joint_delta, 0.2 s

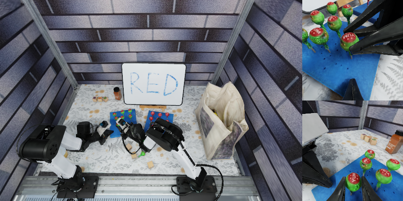R joints 54 129 52 69 0 -6, 321 132 70, 58 80 -15, 81 -57 10, 27. L joints -3 94 15 38 41 32, 292 181 30, 54 -68 -50, -80 -60 -4, 0. Camera -142 -76 873, 64 0 -77, 0 -100 0

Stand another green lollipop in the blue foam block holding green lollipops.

R501516500535504508473 L498506496477492497500
